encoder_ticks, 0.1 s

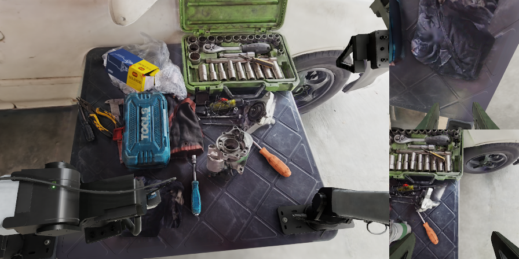R joints -12 76 99 -84 -7 -12, 275 -428 308, 49 2 -87, 3 -100 -1, 92. L joints -84 88 66 -66 -5 -5, 41 120 105, 9 -5 -99, -98 -20 -8, 42. Camera -47 -28 662, 46 -8 -89, -9 -100 4
1909,2913,3169,1095,1966,1911,92,1089,3045,2803,1302,1993,1986,42

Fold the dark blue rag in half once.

1909,2913,3169,1095,1966,1911,92,1053,3124,2813,1349,2020,2044,41
